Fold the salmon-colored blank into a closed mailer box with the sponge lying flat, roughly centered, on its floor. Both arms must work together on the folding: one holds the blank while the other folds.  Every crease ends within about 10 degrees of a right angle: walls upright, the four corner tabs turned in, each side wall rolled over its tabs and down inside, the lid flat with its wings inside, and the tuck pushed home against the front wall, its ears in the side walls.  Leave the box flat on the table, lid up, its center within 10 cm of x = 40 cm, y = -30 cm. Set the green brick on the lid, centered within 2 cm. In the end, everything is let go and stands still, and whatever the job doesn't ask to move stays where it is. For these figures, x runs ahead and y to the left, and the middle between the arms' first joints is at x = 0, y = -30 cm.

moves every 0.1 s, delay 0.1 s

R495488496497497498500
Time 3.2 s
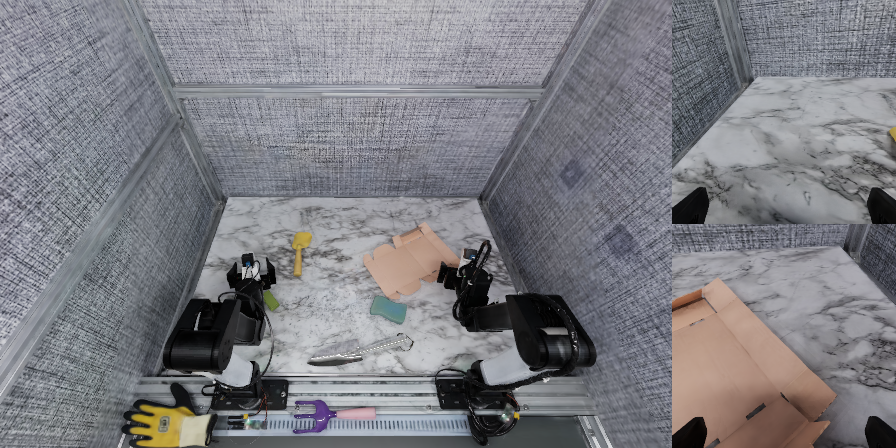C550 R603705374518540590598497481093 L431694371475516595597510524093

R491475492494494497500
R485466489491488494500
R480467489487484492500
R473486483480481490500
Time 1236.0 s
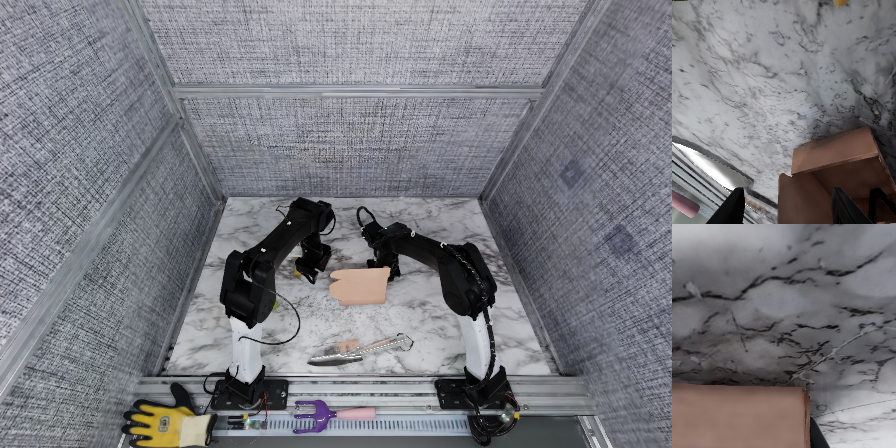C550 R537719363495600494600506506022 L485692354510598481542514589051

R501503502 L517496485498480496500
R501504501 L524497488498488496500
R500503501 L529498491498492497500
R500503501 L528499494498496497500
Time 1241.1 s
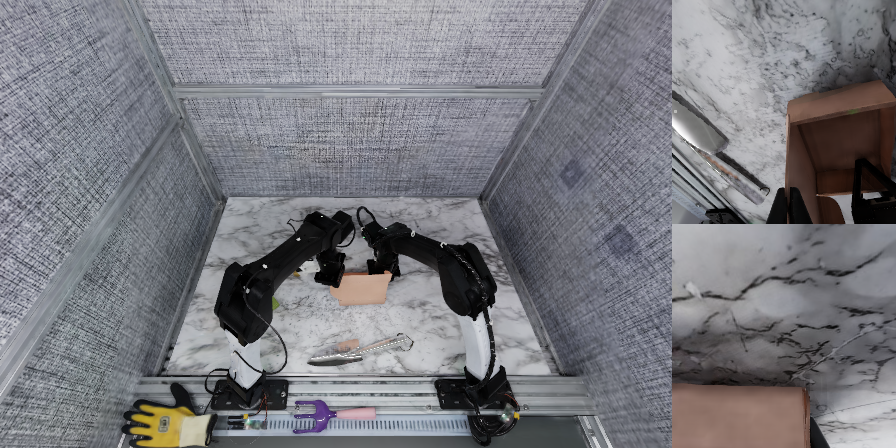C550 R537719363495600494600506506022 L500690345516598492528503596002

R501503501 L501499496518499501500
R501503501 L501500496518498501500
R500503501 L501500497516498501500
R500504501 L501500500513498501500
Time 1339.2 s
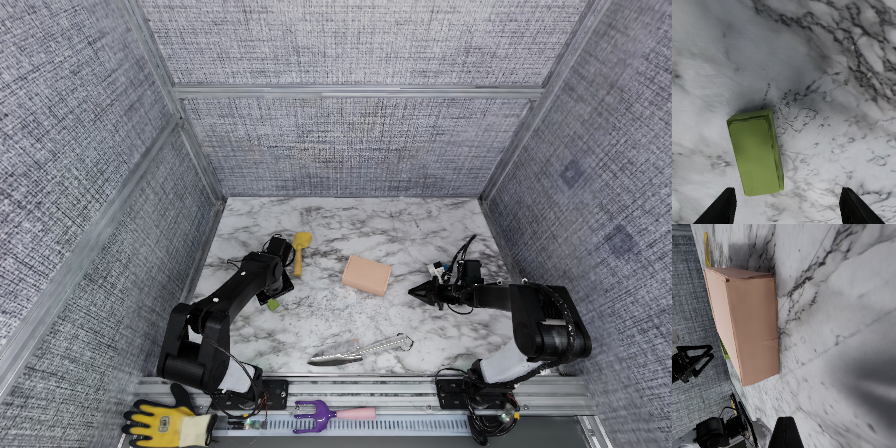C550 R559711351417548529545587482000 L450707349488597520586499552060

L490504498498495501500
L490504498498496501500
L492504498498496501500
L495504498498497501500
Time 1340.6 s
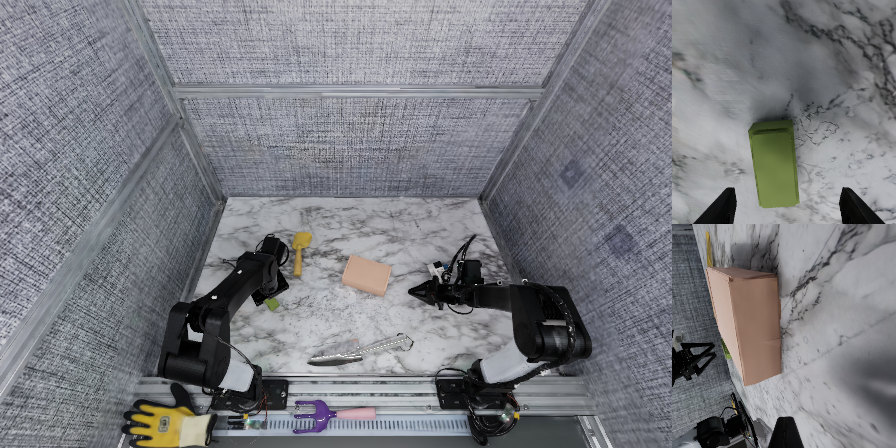C550 R559711351417548529545588482000 L447708348487597519582500557060

hold
hold
hold
hold
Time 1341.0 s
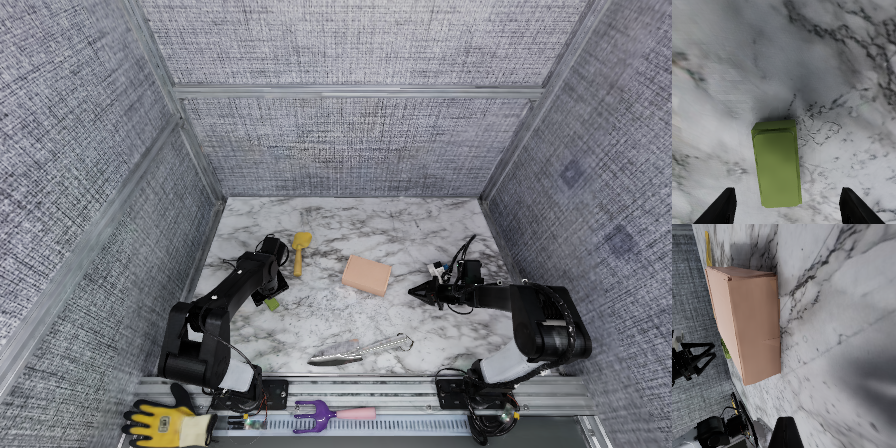C550 R559711351417548529545588482000 L446708348486597518582501557060

hold
L498508500501496499500
L496514499501493500500
L495518500501491500500
L496514503502491500500
L497510507503493499500
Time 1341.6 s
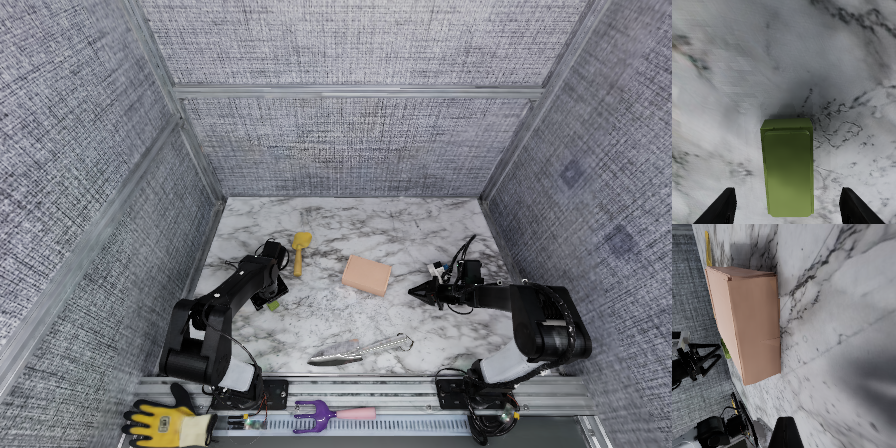C550 R559711351417548529545588482000 L446713346485598515579503562060

L498508507503495499500
L498509506503497499500
L499510505503498499500
L499510505502498499500
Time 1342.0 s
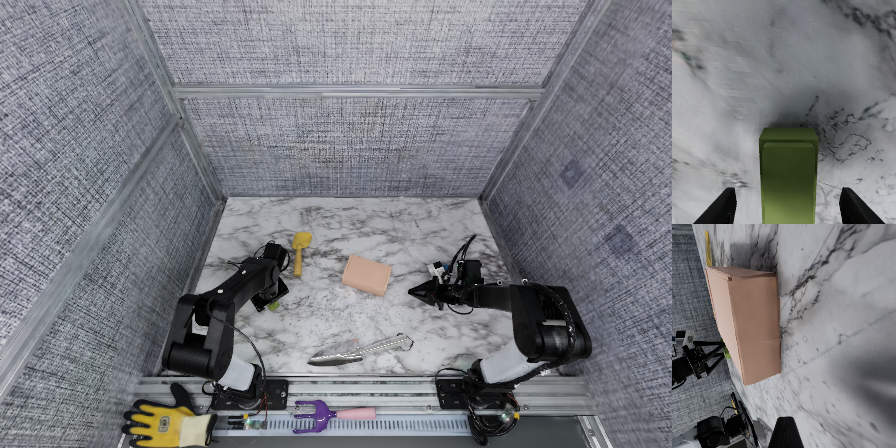C550 R559711351417548529545588482000 L445716346484598515577502564060

L499509506502498499500
L499506506503498500500
L499504505503498500500
L499501504
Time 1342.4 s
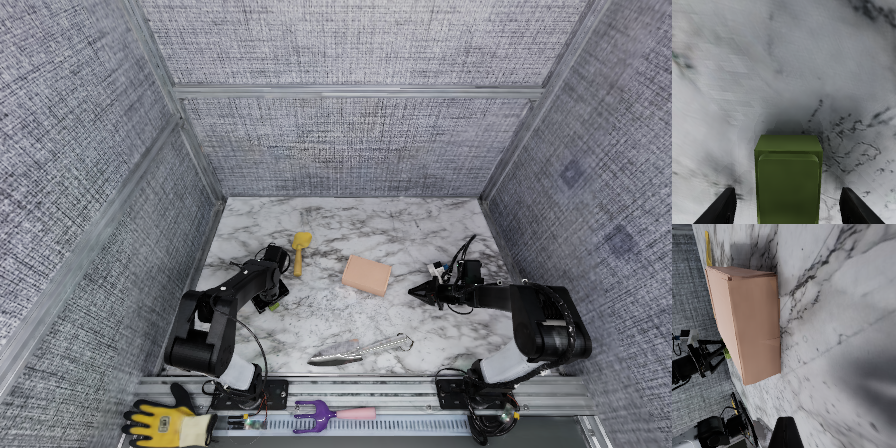C550 R559711351417548529545588482000 L445718347484598515576502565060

L499500505502499499481
L499500504502499499481
L499500503502500499490
L500500503
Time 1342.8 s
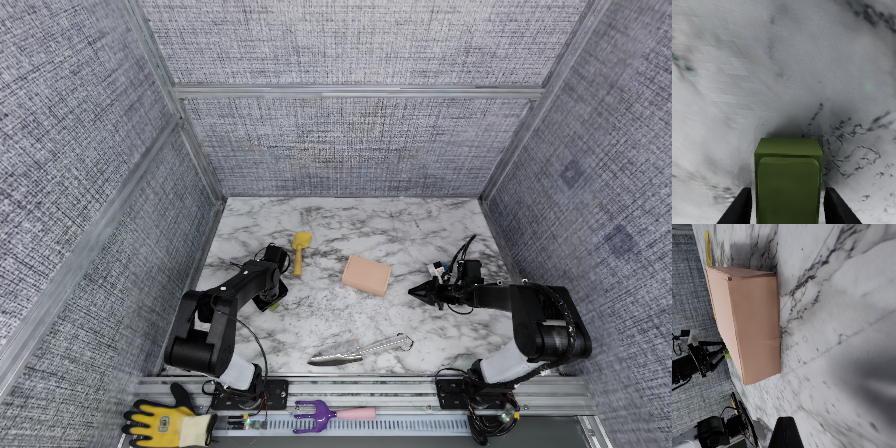C550 R559711351417548529545588482000 L445718347484597516576502565042

hold
hold
L500499501500500500481
L500500500500500500481
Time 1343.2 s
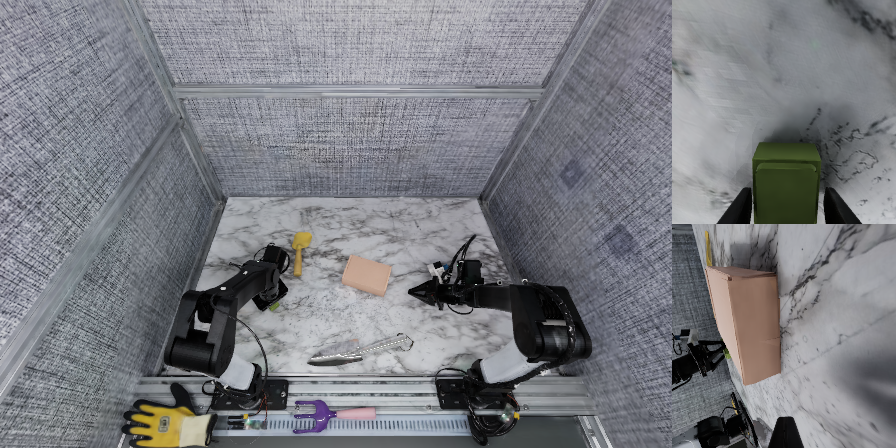C550 R559711351417548529545588482000 L445718348484597517576501566033

L500500500500500500490
L500500500500500500492
L500500500500500500492
L501500500500500500492
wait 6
L500480500
L500461500
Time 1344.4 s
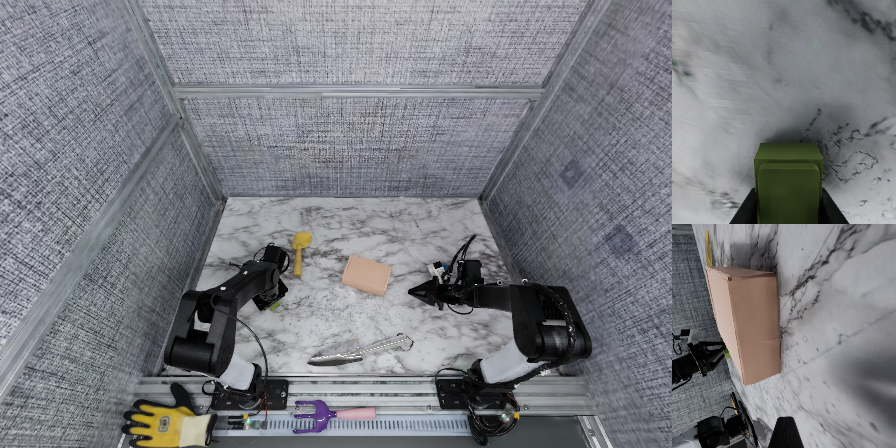C550 R559711351417548529545588482000 L445718347484597517576501566032

L503449502
L505447502
L512459498498501500490
L519470496496502500490
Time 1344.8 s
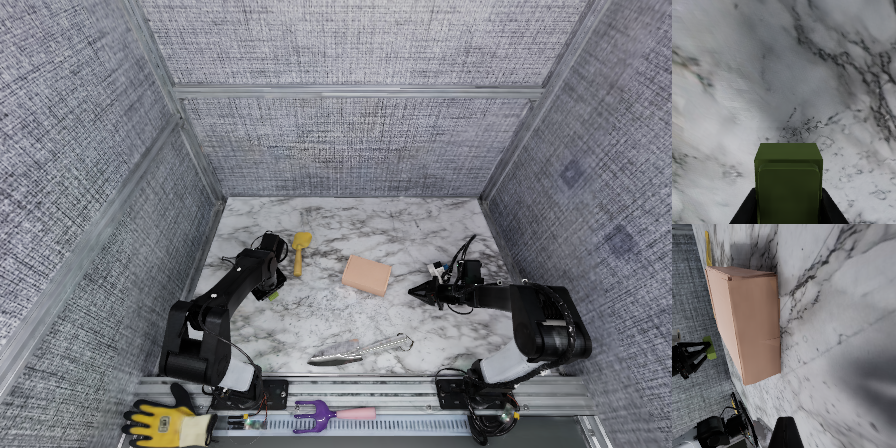C550 R559711351417548529545588482000 L446704351485597520575498566032

L529480500496508501490
L534488504497512501490
L538495507497516501490
L540497510498518501490
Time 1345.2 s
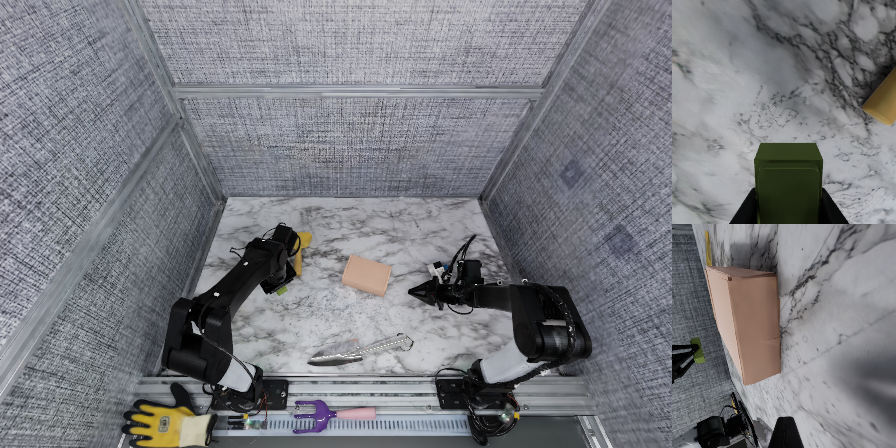C550 R559711351417548529545588482000 L457699352487597519582500557032

L537496511499517500490
L539496512499518500490
L541496513499520500490
L539496513500519500490
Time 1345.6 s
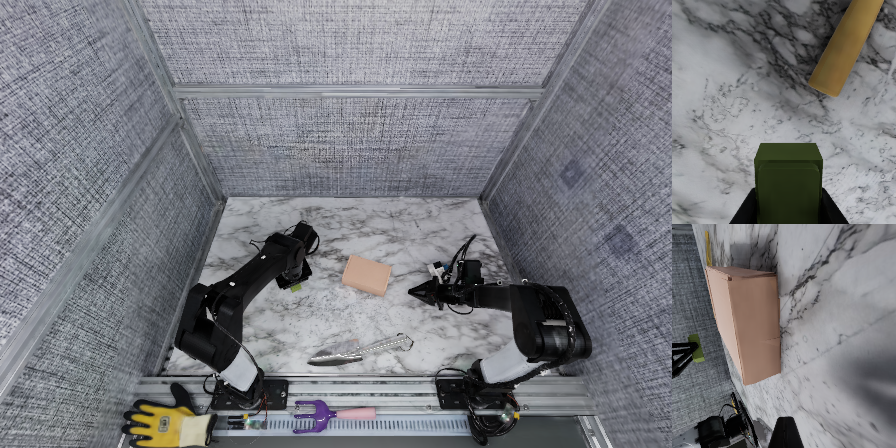C550 R559711351417548529545588482000 L469699356489597521591501542032

L540496512500520500490
L541496513500521499490
L540495513500520499490
L542496513499521499490
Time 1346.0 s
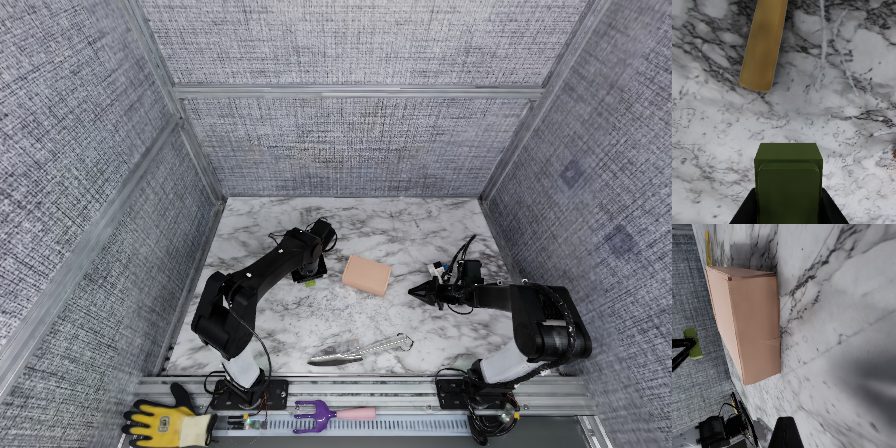C550 R559711351417548529545588482000 L481699360493597522597501524032

L544496513499521499490
L541497512499520499490
L542498510499521500490
L542497509499522500490
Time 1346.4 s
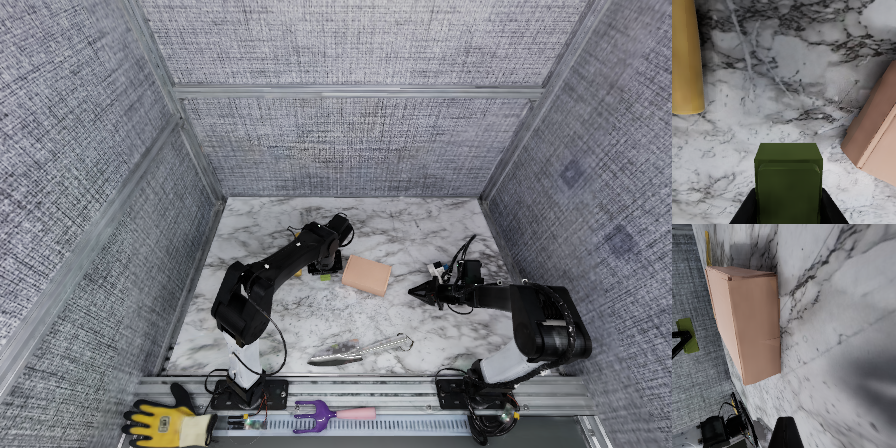C550 R559711351417548529545588482000 L493699365498597523600501506032

L540497509499521500490
L541497510499521500490
L542497509498522500490
L539497509498521500490
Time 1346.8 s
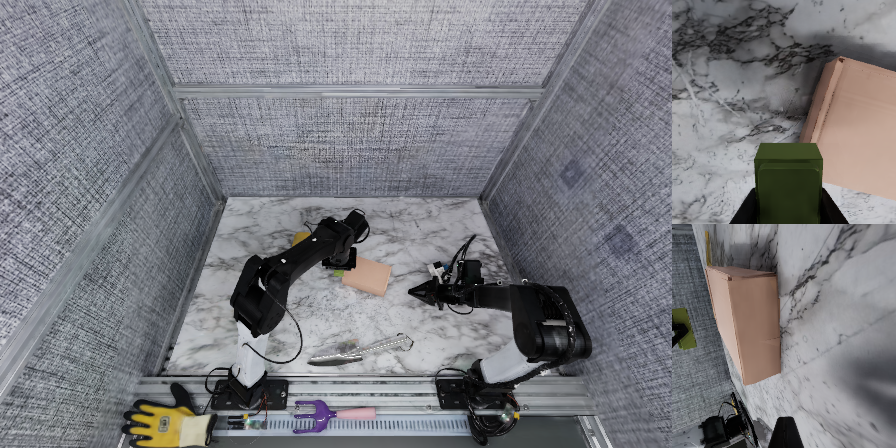C550 R559711351417548529545588482000 L505698369502597524599501487032

L539499506498520500490
L535501502498517501490
L533501501498515500490
L523501498498511500490
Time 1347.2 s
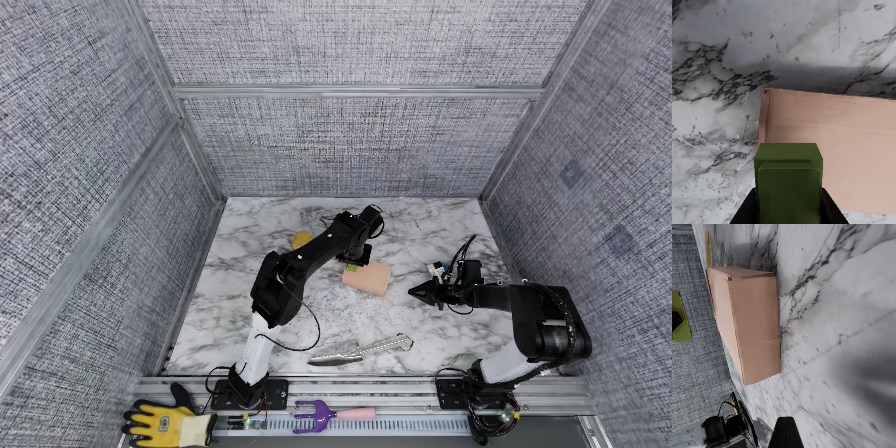C550 R559711351417548529545588482000 L517699373506597523596500472032

L518502495498507500490
L515503494499505500490
L517504494499504500490
L517505495499503500490
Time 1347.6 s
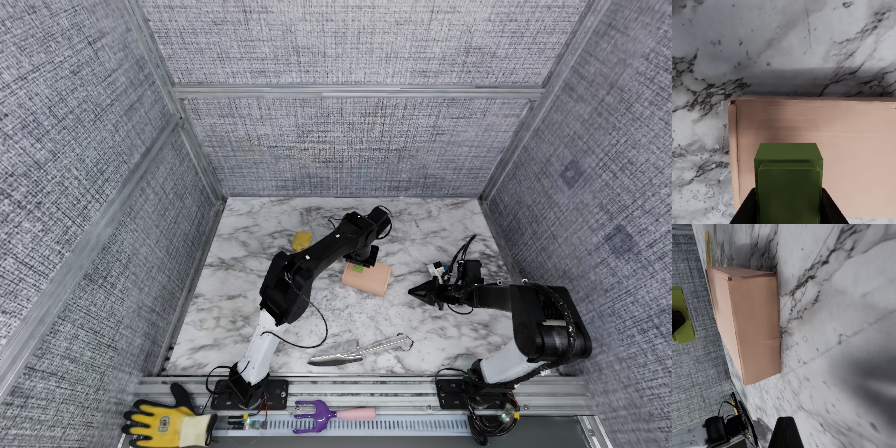C550 R559711351417548529545588482000 L521700372507598521594501467032

L516504497
L514503497
L512502497
L512502497
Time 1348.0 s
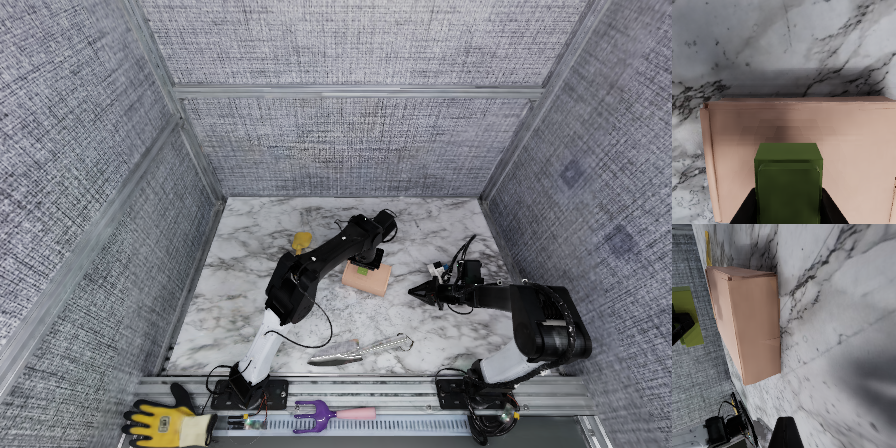C550 R559711351417548529545588482000 L524702371507598520594501465032

L511501497
L509500498
L507499499
L505499499
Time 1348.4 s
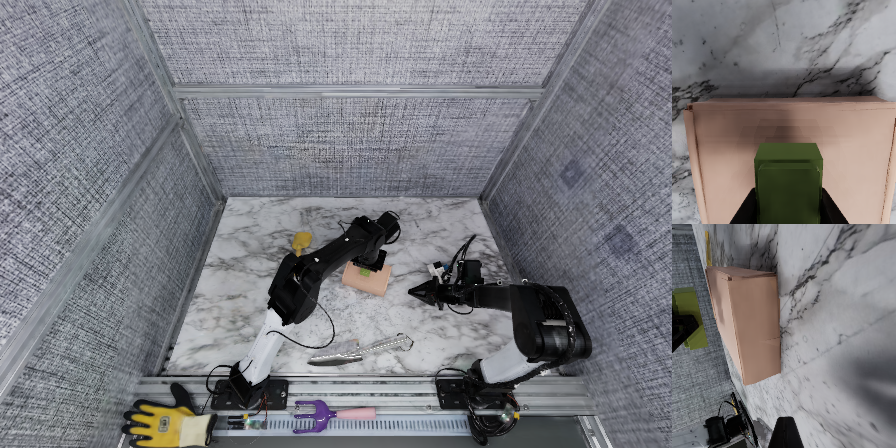C550 R559711351417548529545588482000 L526703370507598520594501465032

L505499499
L504499499
L504499499
L504499499
L503499499
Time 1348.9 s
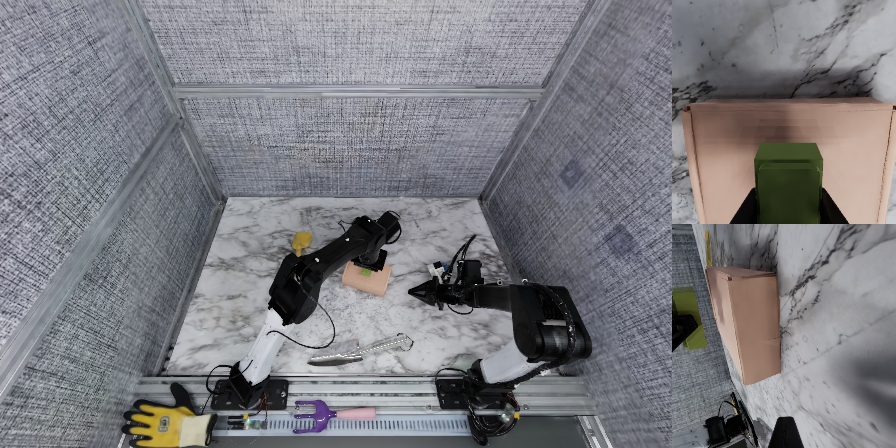C550 R559711351417548529545588482000 L527702370507598520594500465032

hold
hold
hold
hold
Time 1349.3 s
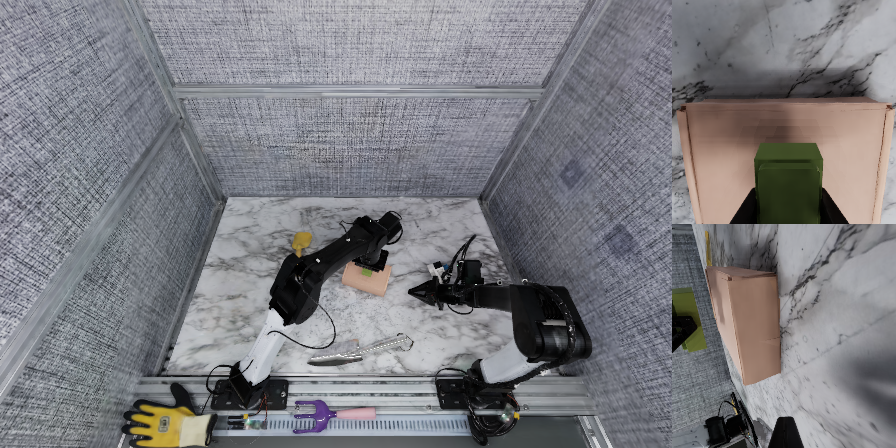C550 R559711351417548529545588482000 L527702370507598520594500465032

L500504501
L500508501
L500510501
L500513500
L499513500
L499513500
L500512501
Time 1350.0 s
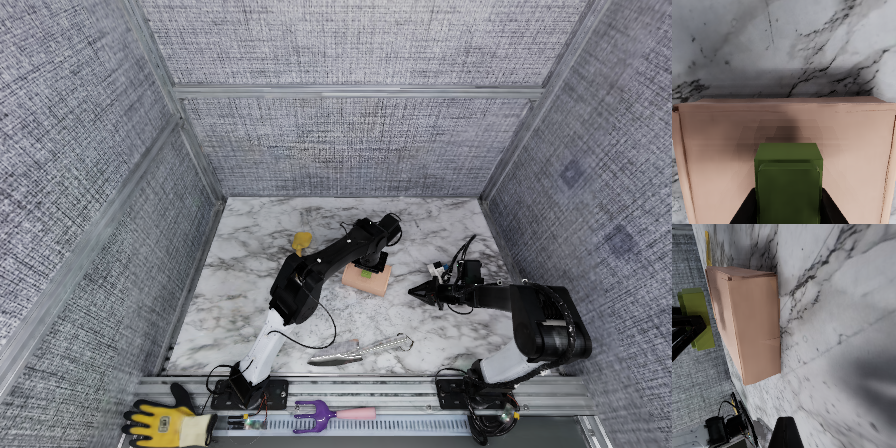C550 R559711351417548529545588482000 L527705370507598520594501465032

L500511501
L500508501
L501505501
L501504501501500499514
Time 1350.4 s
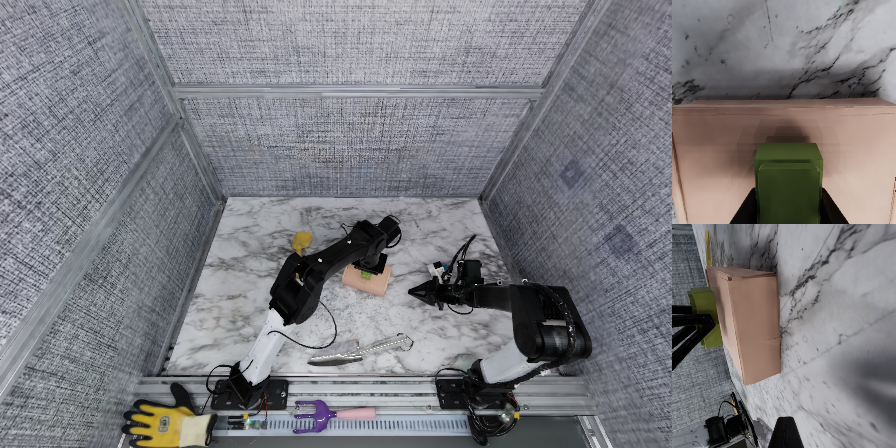C550 R559711351417548529545588482000 L527707370507598520594501465032

L500504500
L499503500
L500500501501500499490
L501497501501500499490
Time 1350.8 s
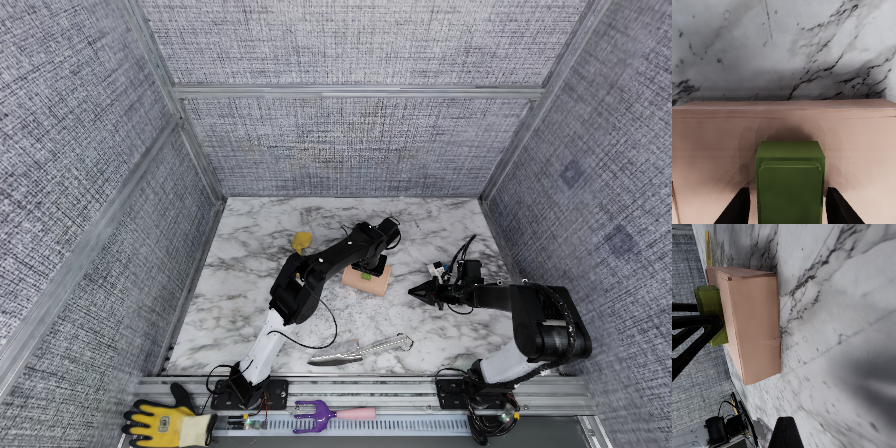C550 R559711351417548529545588482000 L527709370507598520594501465040

L500496501501500499494
L500495500
L500496500
L499496500
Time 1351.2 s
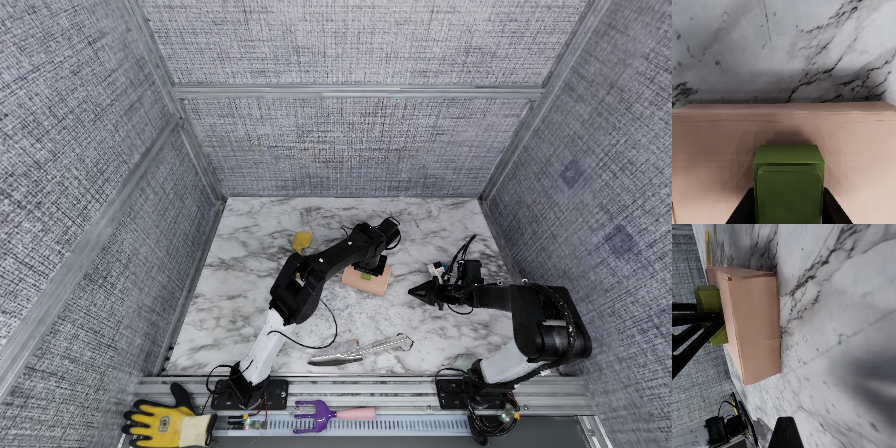C550 R559711351417548529545588482000 L527709370507598520594500465035

L500495500501500499510
L500496500500500500510
L500495500501500499506
L500495500
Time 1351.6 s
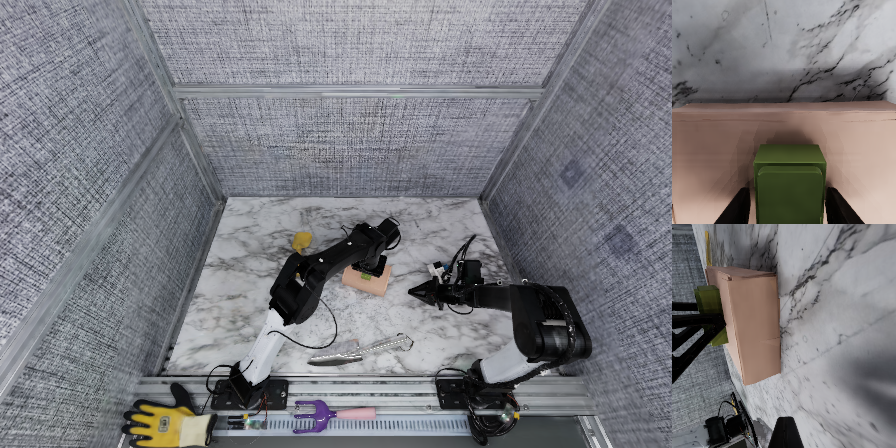C550 R559711351417548529545588482000 L527709370507598520594501465044

L500495500
L501495501
L501498501500500500511
L500500501500500500511
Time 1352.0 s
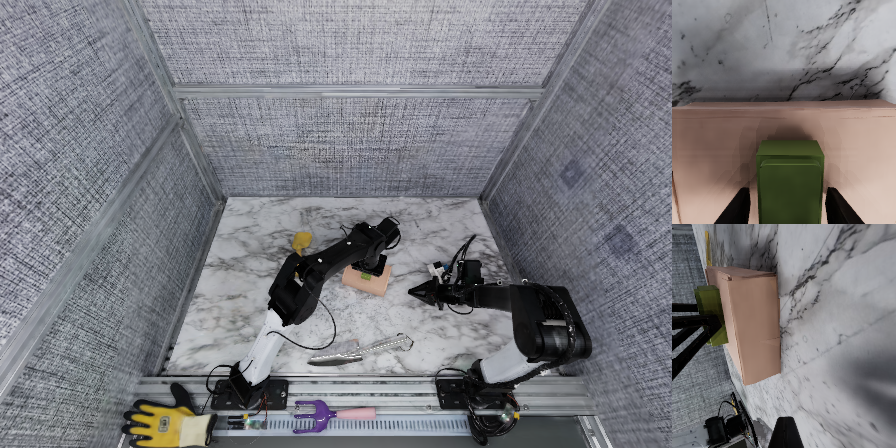C550 R559711351417548529545588482000 L527708370507598521594500465049

L500500501500500500506
hold
hold
hold
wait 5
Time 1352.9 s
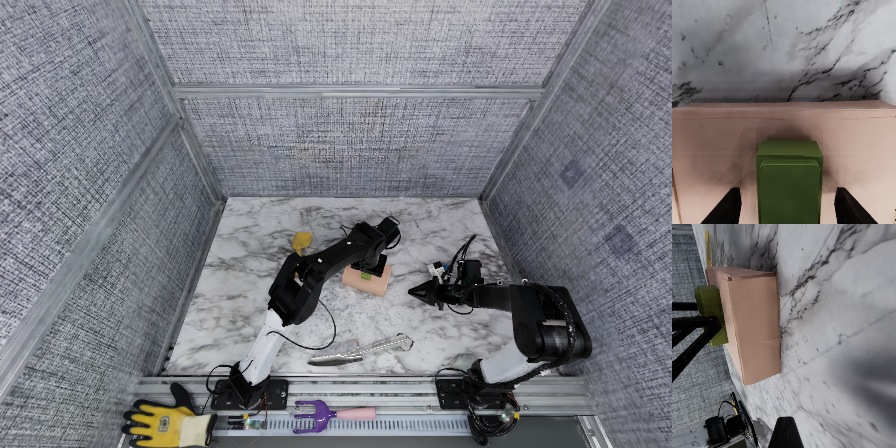C550 R559711351417548529545588482000 L527708370508597521594500465055

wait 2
L499487496
L498474493
L493466491
L487464489
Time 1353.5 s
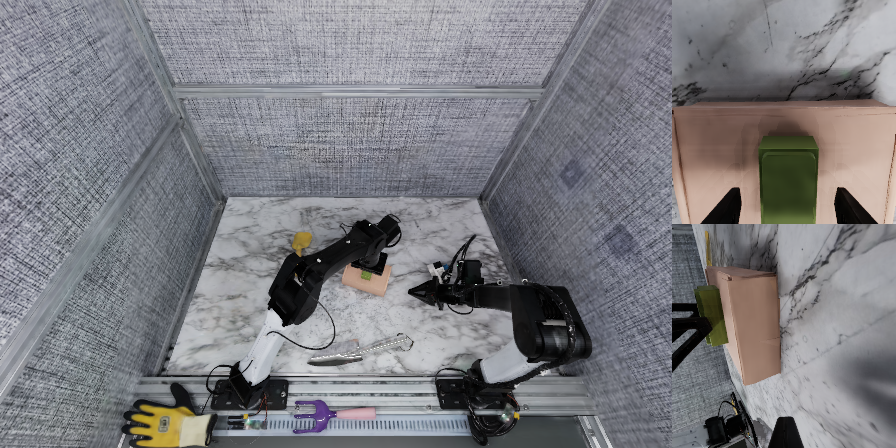C550 R559711351417548529545588482000 L527703370508597521594500465055

L477468487
L470473489
L461481489
L453490492498500502500
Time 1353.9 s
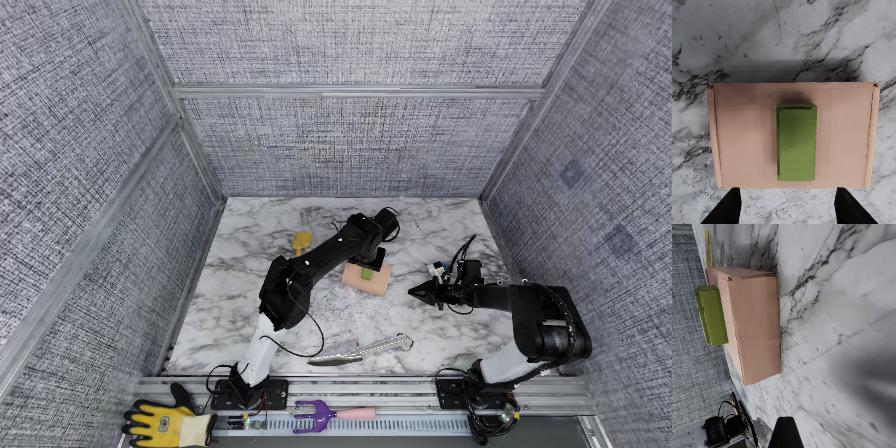C550 R559711351417548529545588482000 L521693366509597523594499465055

L454495494497501502500
L471498497
L479498497
L481500496
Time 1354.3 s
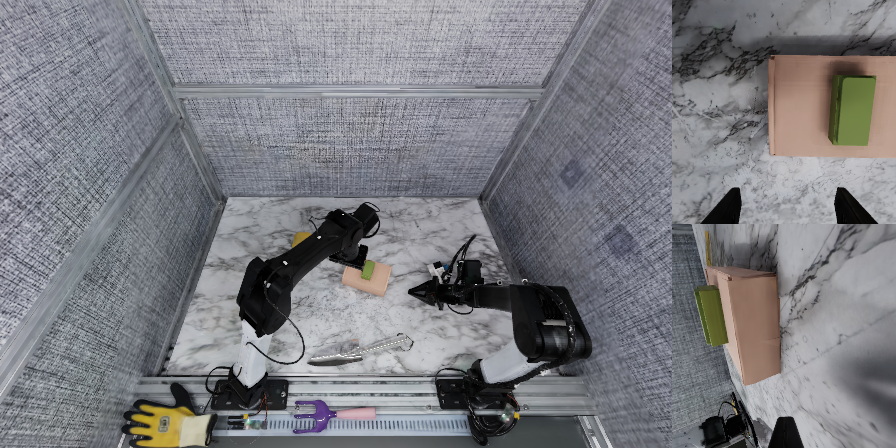C550 R559711351417548529545588482000 L510690366508597522594500467055

L479500495
L480498497
L484498498
L487500497
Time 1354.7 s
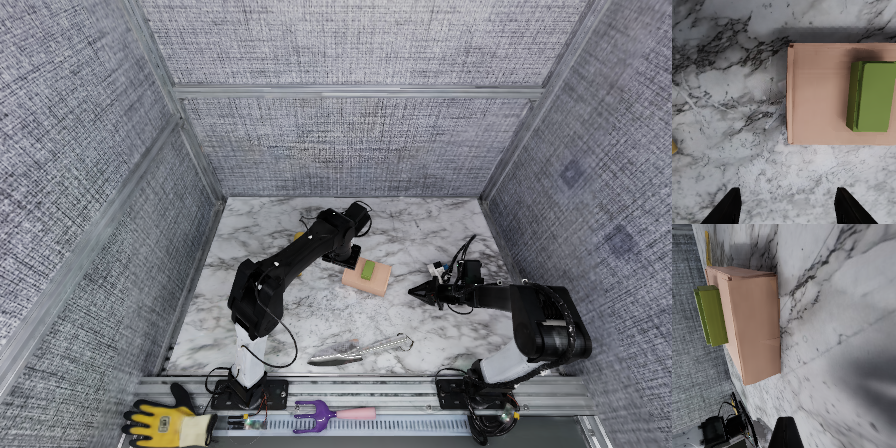C550 R559711351417548529545588482000 L504688365507597521594500466055

L488502498
L488502498
L488502498
L489501498
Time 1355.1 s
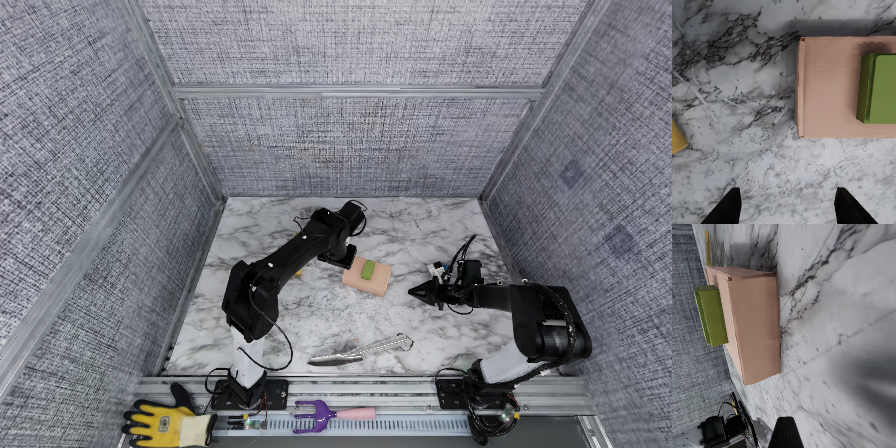C550 R559711351417548529545588482000 L501688365507598521594500466055

L493502498
L495503499
L497504499
L497504499
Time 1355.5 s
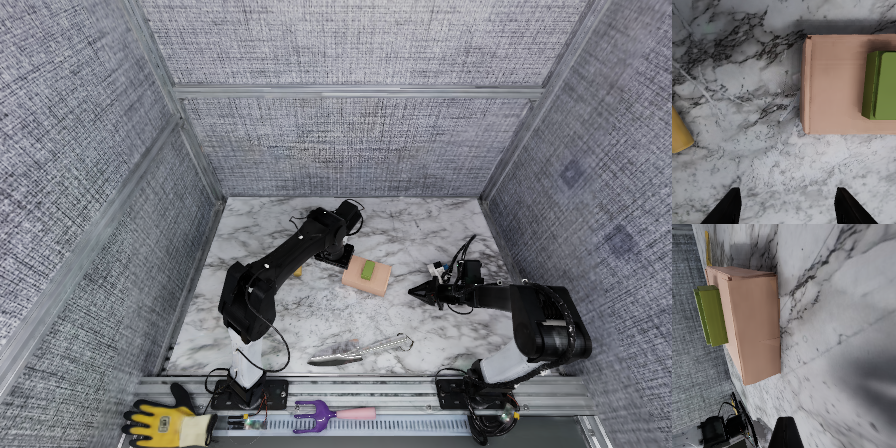C550 R559711351417548529545588482000 L500687365508597521594500465055

L497504499
L497504499
L497503499
L498502500
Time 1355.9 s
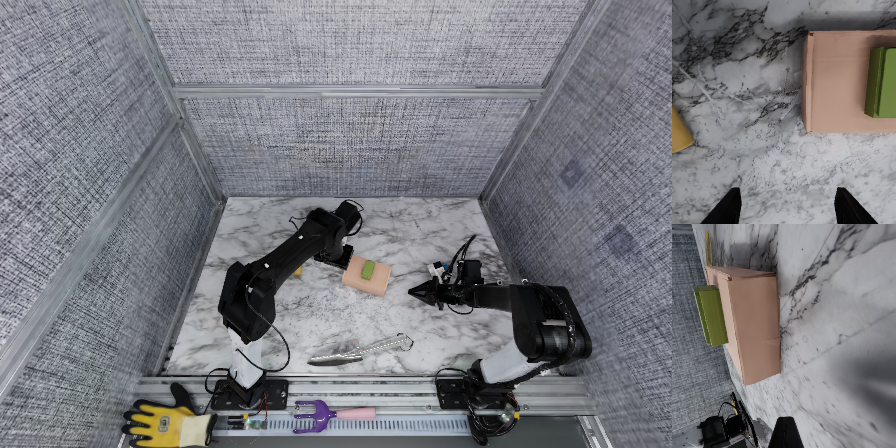C550 R559711351417548529545588482000 L499688364507598520594500465055

hold
hold
hold
hold
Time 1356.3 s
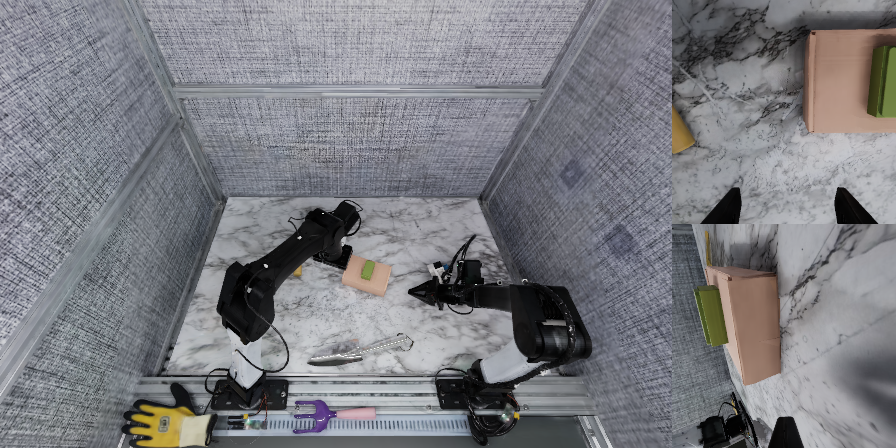C550 R559711351417548529545588482000 L499688364508598520594500465055

hold
R508486497500500500514
R516471495500500500508
R518464495501500501520
R516464494500499501512
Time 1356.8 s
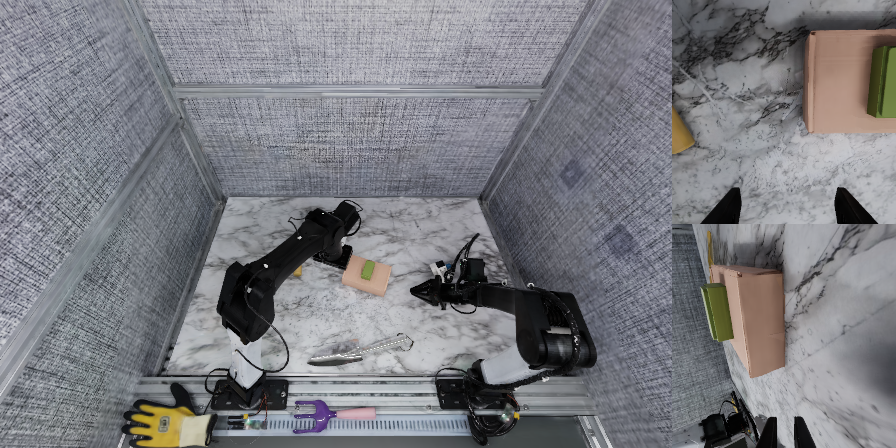C550 R563704352419549532547587484013 L499688364508598520594500465055

R510472487497497503525
R508475485495497503517
R508473486496498504526
R508469488497498504518
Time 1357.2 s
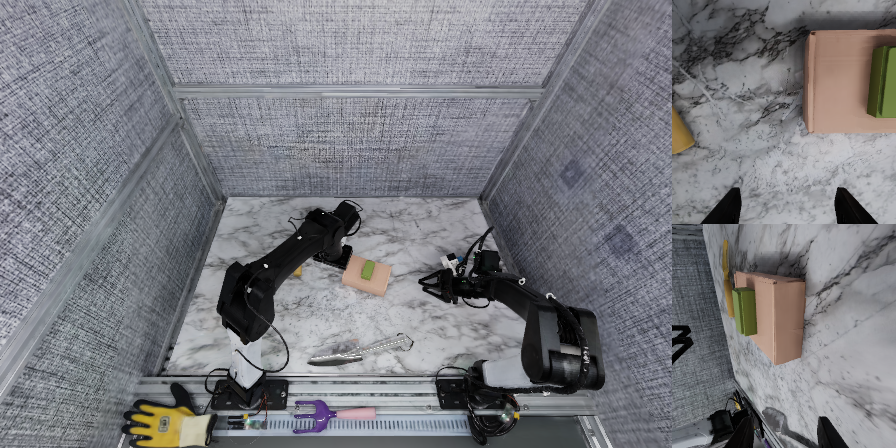C550 R567696351419550531548586484045 L499688364508598520594500465055

R504477490497498504510
R501485491497498504500
R498493492497498504500
R498494494498499504500
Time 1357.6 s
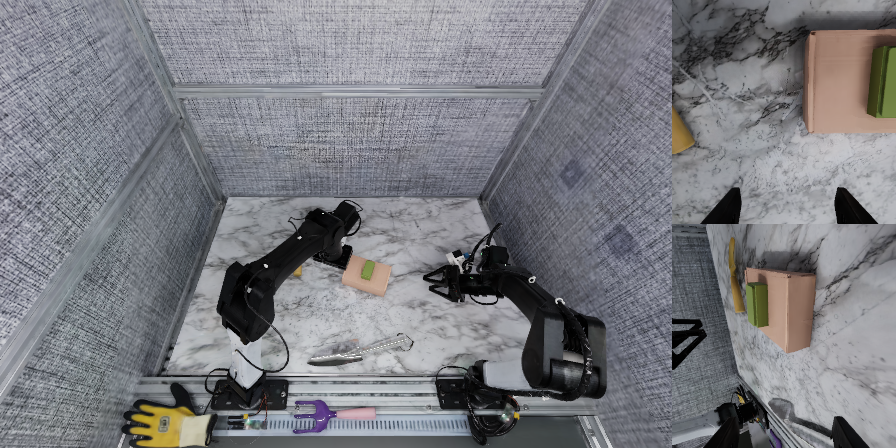C550 R568692349419551529548586483055 L499688364508598520594500465055

R499493497499500504500
R499493499500500504500
R499494499500500503500
R499495500
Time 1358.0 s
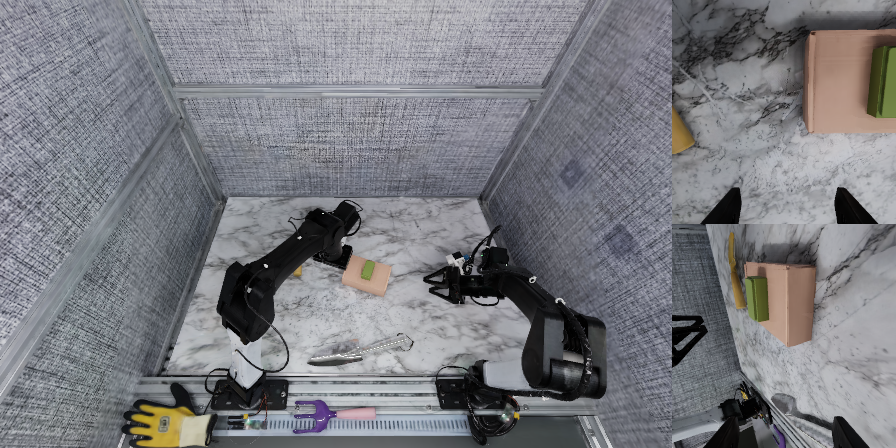C550 R568692348418549528546587482055 L499688364508598520594500465055

R499496501
R500498501
hold
hold
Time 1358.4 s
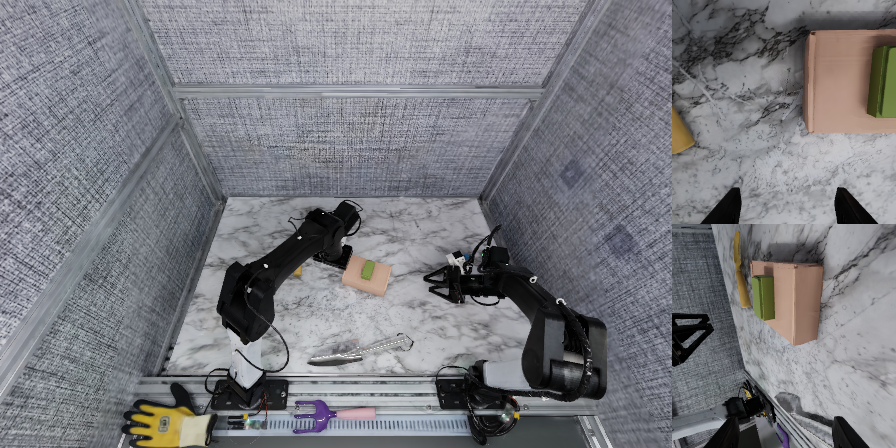C550 R568691348417548528545588483055 L499688364508598520594500465055

hold
hold
hold
hold
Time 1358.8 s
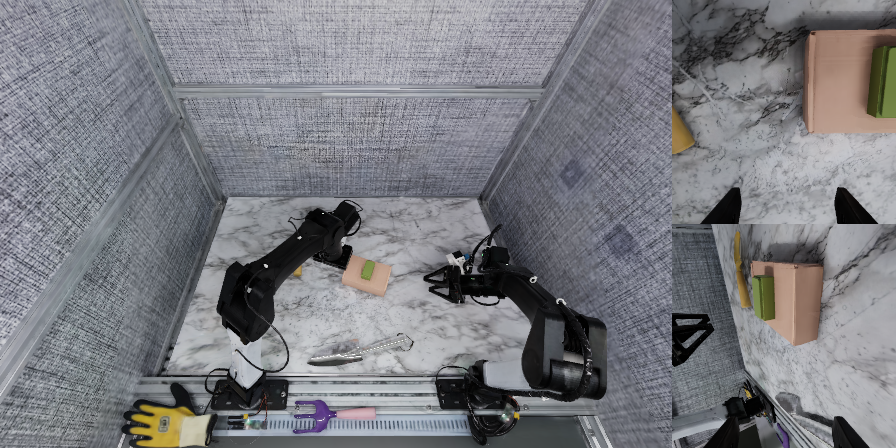C550 R568691348417548528545588483055 L499688364508598520594500465055

hold
hold
hold
hold
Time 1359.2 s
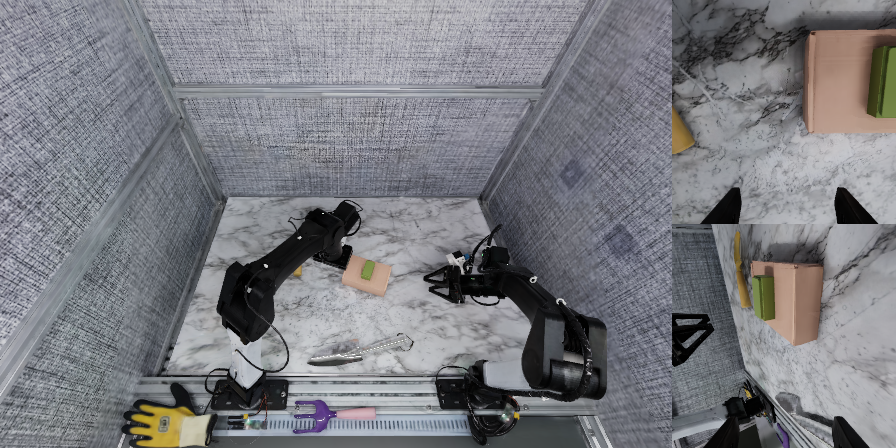C550 R568691348417548528545588483055 L499688364508598520594500465055

hold
hold
hold
